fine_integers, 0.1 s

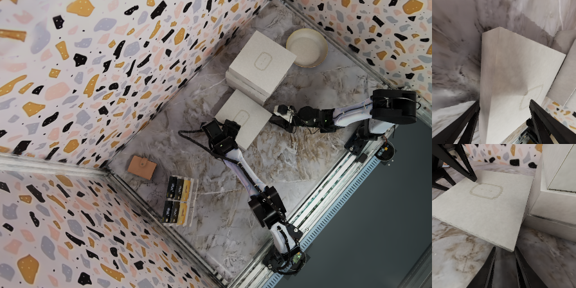R 355 -109 27, 77 35 -52, 39 -92 -5, 31. L 464 57 44, 10 -53 -84, 19 -82 54, 79. Camera 367 282 1164, 10 -13 -99, -79 -62 0
35480,-10868,2674,-25111,-4705,-13854,3062,46352,5719,4384,25518,2895,565,7945

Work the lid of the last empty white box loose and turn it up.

34989,-11150,2114,-25154,-4947,-13602,3027,46459,5039,5066,25314,2739,572,7976
